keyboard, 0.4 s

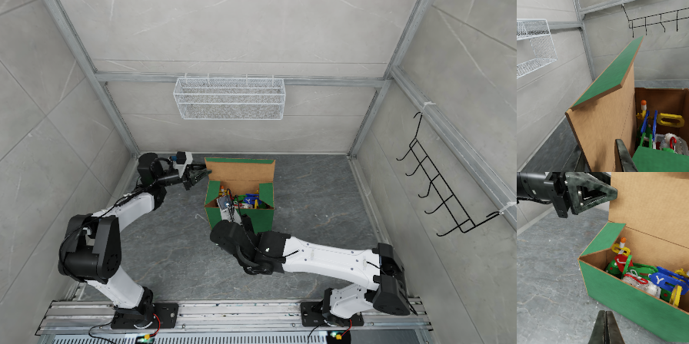R -84 624 341, -39 47 79, 90 -1 45, 0. L -167 607 528, 94 2 33, 32 18 -93, 27. Camera 876, 2 76 65, 100 -2 0

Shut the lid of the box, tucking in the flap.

L> a1 f8 s18 i13 j5 x1
